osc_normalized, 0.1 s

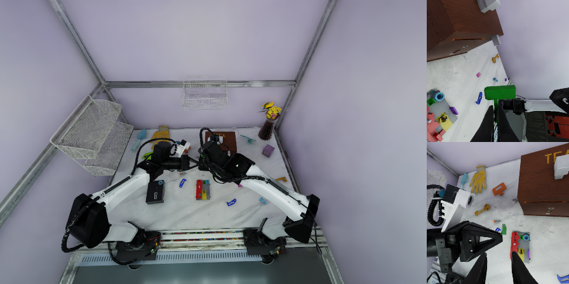R 269 -21 306, 62 37 -69, 12 -91 -39, 28. L 291 19 235, 17 -91 -37, -35 -41 84, 4. Camera -109 -49 904, 63 -2 -78, -3 -100 0

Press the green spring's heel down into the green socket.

[0.000, 0.000, 0.000, 0.000, 0.000, 0.000, 0.39, 0.003, 0.003, -0.002, 0.000, 0.002, -0.005, 1.00]
